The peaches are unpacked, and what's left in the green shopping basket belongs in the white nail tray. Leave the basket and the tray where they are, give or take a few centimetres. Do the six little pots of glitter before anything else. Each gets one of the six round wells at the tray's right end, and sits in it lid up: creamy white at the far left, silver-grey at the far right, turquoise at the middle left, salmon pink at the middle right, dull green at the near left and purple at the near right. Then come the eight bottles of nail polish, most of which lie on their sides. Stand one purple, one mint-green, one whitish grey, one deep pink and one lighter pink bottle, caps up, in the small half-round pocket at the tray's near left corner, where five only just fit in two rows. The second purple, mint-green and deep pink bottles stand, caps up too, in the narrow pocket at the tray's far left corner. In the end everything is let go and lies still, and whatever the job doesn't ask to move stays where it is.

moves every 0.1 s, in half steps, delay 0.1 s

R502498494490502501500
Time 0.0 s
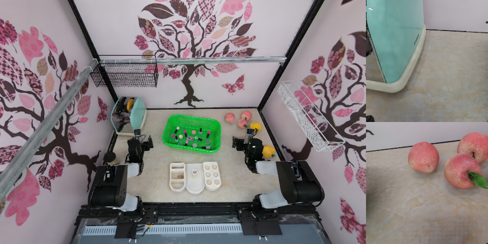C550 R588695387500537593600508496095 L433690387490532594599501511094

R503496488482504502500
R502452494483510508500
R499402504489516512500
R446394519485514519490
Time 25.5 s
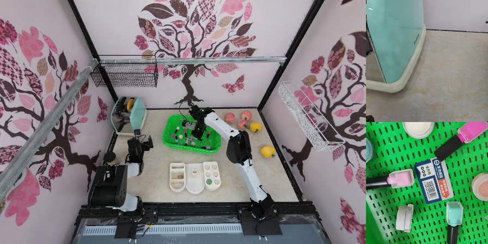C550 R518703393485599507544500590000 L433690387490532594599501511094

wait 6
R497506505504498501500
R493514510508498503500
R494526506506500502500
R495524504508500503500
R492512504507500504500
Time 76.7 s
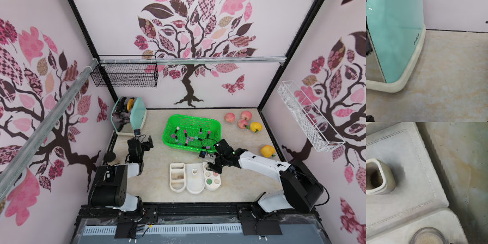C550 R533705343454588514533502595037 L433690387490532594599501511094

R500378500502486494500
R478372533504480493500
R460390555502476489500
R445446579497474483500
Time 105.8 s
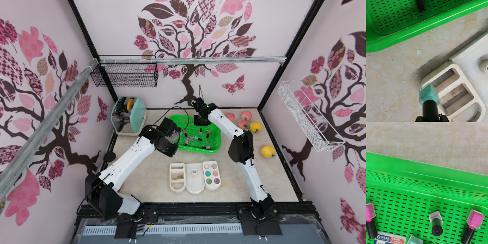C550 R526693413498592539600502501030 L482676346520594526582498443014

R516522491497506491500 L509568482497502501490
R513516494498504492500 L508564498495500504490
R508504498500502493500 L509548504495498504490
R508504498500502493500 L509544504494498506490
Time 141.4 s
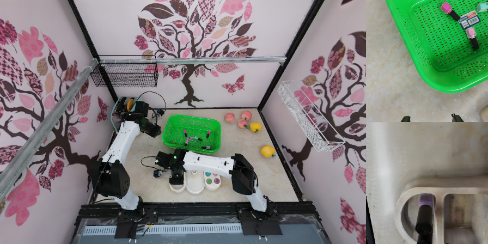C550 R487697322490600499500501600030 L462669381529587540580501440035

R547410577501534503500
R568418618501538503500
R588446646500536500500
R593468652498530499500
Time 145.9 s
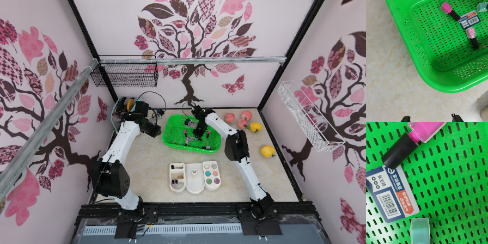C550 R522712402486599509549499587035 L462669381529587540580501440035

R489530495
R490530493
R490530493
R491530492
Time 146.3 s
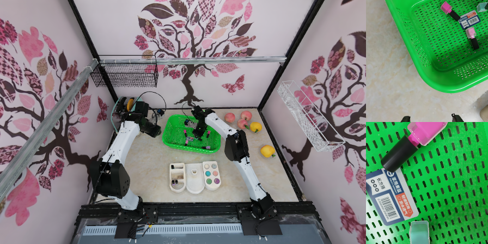C550 R521713402485598510548498588035 L462669381529587540580501440035

R494524494
R499512497
hold
hold
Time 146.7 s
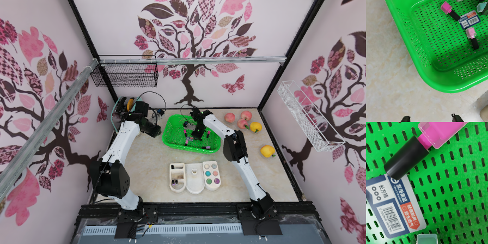C550 R520716401486599508547499588035 L462669381529587540580501440035

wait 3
R502496501
R502496501
R502496501
R502496501
R502496501
R500498500500500500475 L499488502512518511500
R499498502500500500475 L498478503523536523500
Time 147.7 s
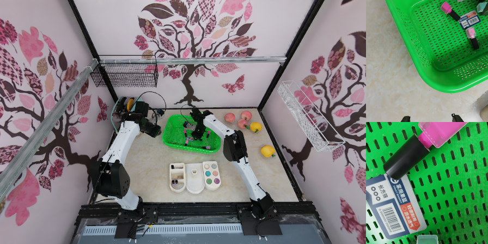C550 R520716401486599508547499588023 L462669381529587540580502439035

R500498500500500500487 L506462480540556537500
R501500498500502500493 L512446460555568547500
R500478493498510503493 L534428424573580556500
R499460487496520507493 L548414410587586561500
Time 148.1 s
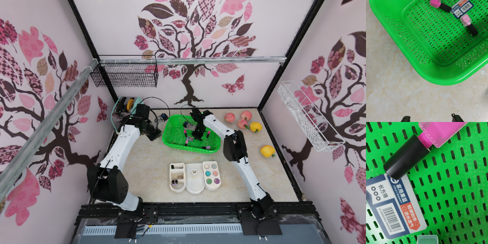C550 R520716401486599508547500588017 L465666374528584547555526421035

R493416481493546514490 L571426405597590560500
R487372477490570522490 L587440414604592557500
R477332463487594530490 L601466425606594550495
R469304453487610537490 L608480435608594544495
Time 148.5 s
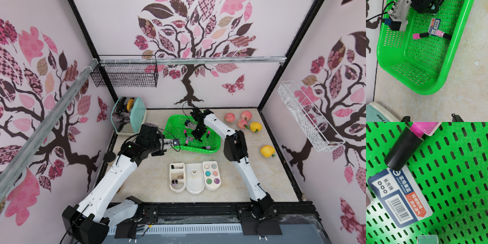C550 R520709398484599505568507573017 L480662353540567563498569428034

R459314424477618538490 L584486467600576534500
R448338402468620537490 L560482497594558525500
R435382384454618532490 L533476527573532513500
R429416376445618528490 L524472536556518506500
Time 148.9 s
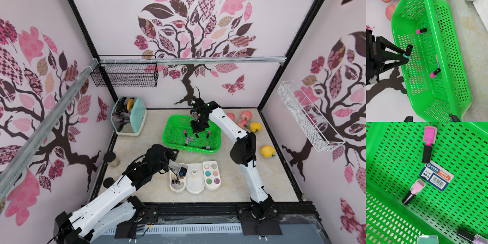C550 R511681385470595508594528518017 L491670347555551566461586467031

R435440384440614525490 L518458531540508498500
R447446392441612523490 L512458522529504496500
R464448418451600520490 L504462515521500495500
R475450440460588517490 L502468511515500496500
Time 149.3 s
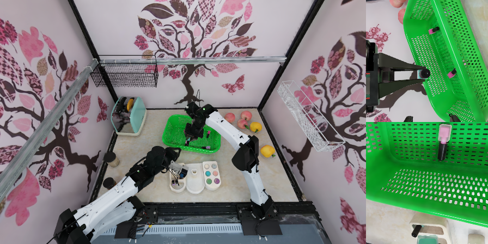C550 R503678369466594497590531468017 L493668349558544569459588477031

R478452461474564514490 L500474507511498495500
R481462471483546511490 L500476507509498494500
R486470481492528509490 L499480504508498496500
R490472486498516506490 L498484503505498496500
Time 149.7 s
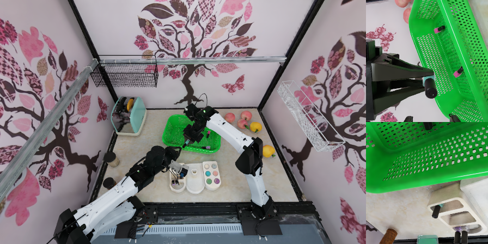C550 R501675365463593495577528443017 L493667349559541570460590480031

R493470493503510507490 L499490502
R495470497506506506490 L499494502
R495470497507504507490
R496470495507502507490
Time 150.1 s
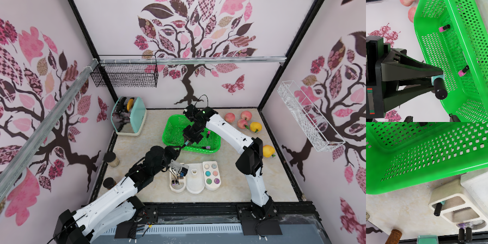C550 R501675364462592495575528440017 L493665350559540570461590481031

R496472495506502506490
R497482498
R497496501
R498504503
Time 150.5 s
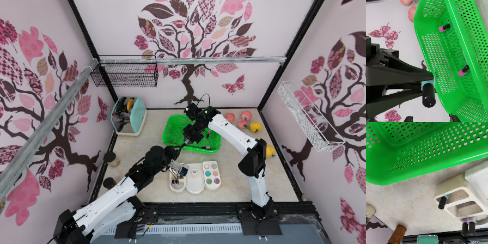C550 R500671364459591498573531440017 L493665350559540570461590481031

R501504503
R501504503
R501504503
R501504503
R499504502
R501504503
R501504503
R501504503
R500504500 L506498509503500499500
R500504500 L514498519506500499500
R501504503 L521506526506500499500
R499504502 L525506531507500500500
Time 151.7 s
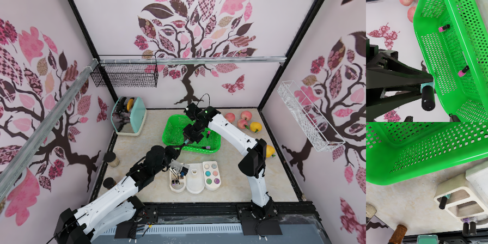C550 R500671364459591498573532440017 L494667351558541570461590480031

L524506528506500499500
R500504500 L519502525506500499500
L515494517507500497500
L509490511507500497500
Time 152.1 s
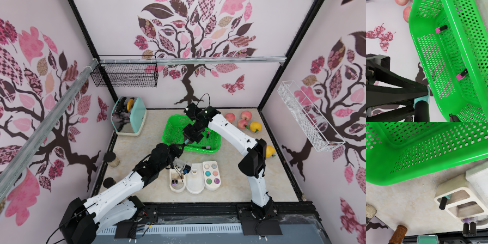C550 R500671364459591498573532440017 L497670355557542570460589480031

L506488506507500497500
L504490505507500497500
L504492505
L502492504
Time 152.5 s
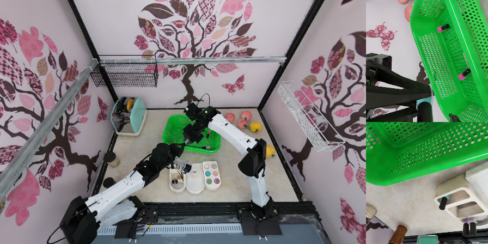C550 R500671364459591498573531440017 L497669355558540571461590481031

L503496502
hold
hold
L500504500
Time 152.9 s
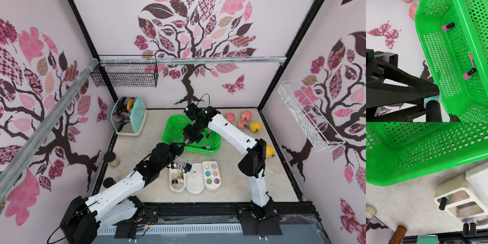C550 R500671364459591498573531440017 L498668356558538572462591482031

L499506497
L499506497
L499506497
L499506497
L499506497
L498506499
L498504499499500502477
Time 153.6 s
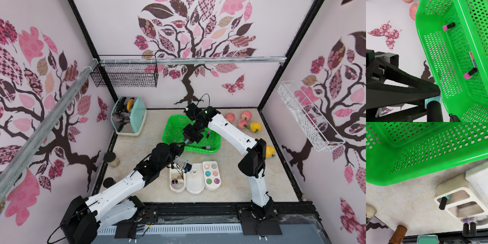C550 R500671364459591498573531440017 L498667356558538572462591483031

R500500500 L498502499499500502477
L500500500500500500489
L500496500501500498495
R500500500500500500515 L500496500501500498495
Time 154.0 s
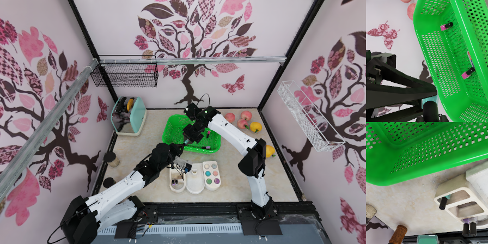C550 R500671364459591498573531440017 L497668356557539572461590482014

R500500500500500500515 L500496500501500498495
R502500497498498499512 L501502498497500501490
R507502493498498496500 L502508494493502500490
R515490503506492494500 L490520479477498494490
